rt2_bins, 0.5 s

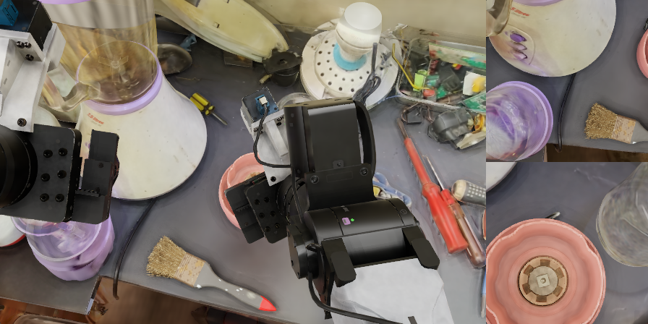R 363 -13 152, 54 25 -80, 55 -83 11, 93. L 281 185 304, 48 1 -88, -1 -100 -2, 95. Camera 123 -1 666, 45 6 -89, 14 -99 0

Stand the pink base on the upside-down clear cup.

0 133 136 98 127 157 128 0 128 128 128 128 128 128 0
